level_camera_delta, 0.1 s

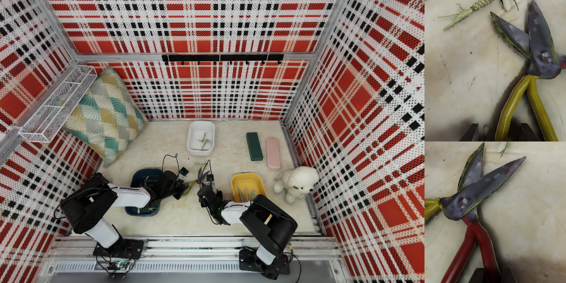R -24 878 351, -21 69 69, 98 10 19, 13. L -147 878 392, 45 70 55, 75 3 -66, 32. Camera 892, 0 79 61, 100 0 0

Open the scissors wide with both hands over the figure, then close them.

R500500500500500500487 L498497506502500501501
